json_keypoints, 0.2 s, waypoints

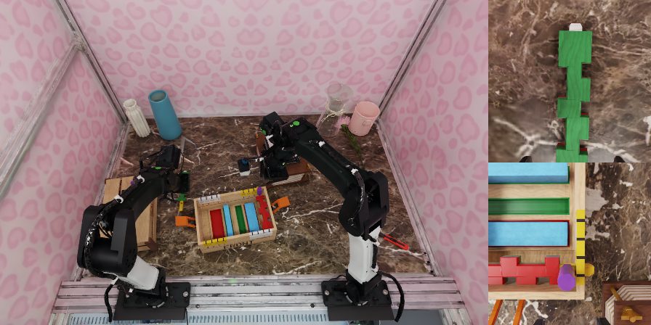R 312 -36 171, -6 34 -94, 98 18 0, 32. L 343 265 76, 39 3 -92, 3 -100 -2, 51. Camera -136 20 940, 55 1 -83, -1 -100 -2
{"right": {"points": [319.5, -76.0, 283.8, 286.6, -40.5, 171.0, 337.6, -31.0, 171.1]}, "left": {"points": [296.6, 261.8, 186.5, 344.3, 229.8, 75.4, 342.5, 300.7, 76.8]}}

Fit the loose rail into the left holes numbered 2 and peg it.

{"right": {"points": [320.0, -77.0, 283.4, 286.6, -40.4, 171.1, 337.5, -31.0, 171.0]}, "left": {"points": [299.6, 263.1, 183.1, 347.4, 227.8, 72.8, 345.8, 299.5, 72.6]}}
